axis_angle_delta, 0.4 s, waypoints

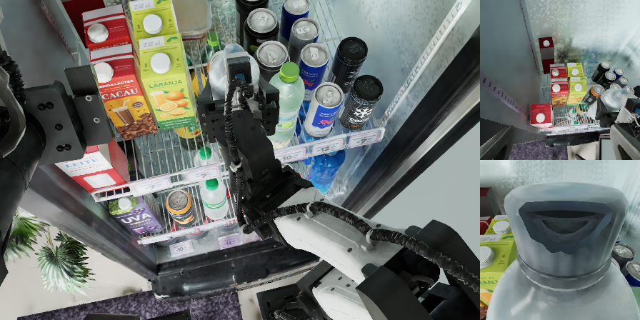R 345 -91 595, 97 -9 -23, -9 -100 0, 73. L 236 117 849, 84 -10 -54, -9 -99 5, 94. Camera -17 -15 1210, 35 -8 -93, -23 -97 0

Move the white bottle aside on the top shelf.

right position: -0.8 2.0 4.0; rotation: 0.14 0.16 0.98 3.8; gripper: 3.4
left position: 0.0 0.0 0.0
